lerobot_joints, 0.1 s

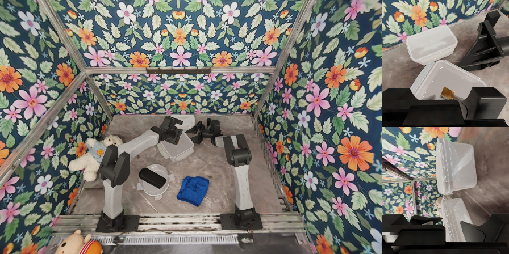R joints 11 136 83 30 -56 72, 483 -46 80, 36 91 -22, -12 -20 -97, 74. L joints -31 118 93 -27 -3 -3, 437 44 91, 56 -28 -78, -45 -89 0, 45. Camera -115 -54 906, 63 -1 -77, -1 -100 0
{"right_j1.pos": 10.8, "right_j2.pos": 136.4, "right_j3.pos": 82.6, "right_j4.pos": 30.3, "right_j5.pos": -55.6, "right_j6.pos": 72.3, "right_grip.pos": 100, "left_j1.pos": -31.3, "left_j2.pos": 118.0, "left_j3.pos": 93.5, "left_j4.pos": -27.1, "left_j5.pos": -2.8, "left_j6.pos": -3.4, "left_grip.pos": 60}

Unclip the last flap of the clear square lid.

{"right_j1.pos": 8.3, "right_j2.pos": 135.9, "right_j3.pos": 86.3, "right_j4.pos": 29.0, "right_j5.pos": -59.0, "right_j6.pos": 71.3, "right_grip.pos": 100, "left_j1.pos": -31.3, "left_j2.pos": 119.5, "left_j3.pos": 91.4, "left_j4.pos": -27.5, "left_j5.pos": -2.5, "left_j6.pos": -3.7, "left_grip.pos": 62}
